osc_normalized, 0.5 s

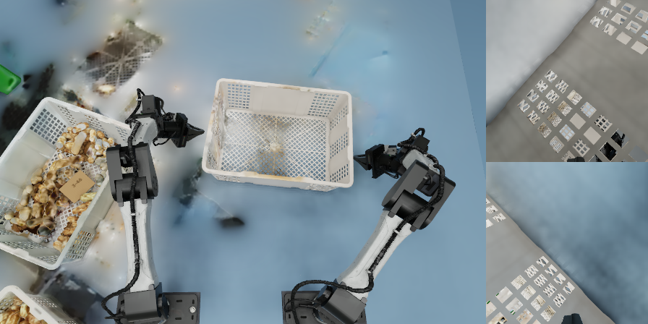R 467 -412 59, 46 54 -71, -72 -24 -65, 0. L 553 137 98, 22 -81 -54, 64 -30 71, 0. Camera 67 4 1059, 36 -1 -93, -1 -100 1

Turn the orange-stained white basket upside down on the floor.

[0.106, 0.065, -0.151, -0.023, -0.087, 0.020, 1.00, 0.079, -0.092, -0.131, -0.061, -0.203, -0.016, 1.00]
